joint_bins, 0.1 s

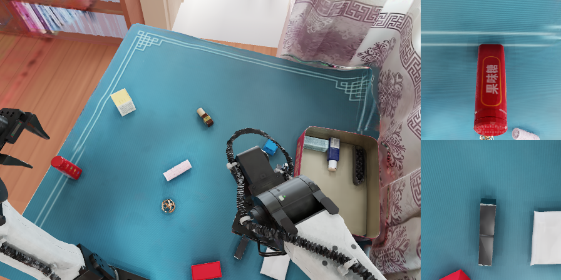R joints 43 88 66 -67 0 49, 194 -50 111, 2 1 -100, -10 -100 -1, 49. L joints 55 113 97 -92 13 -34, 203 456 132, 1 -37 -93, 100 2 1, 67. Camera 94 18 699, 40 13 -91, 30 -95 0

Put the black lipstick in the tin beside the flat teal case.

129 129 127 129 128 130 130 128 128 128 128 128 128 185
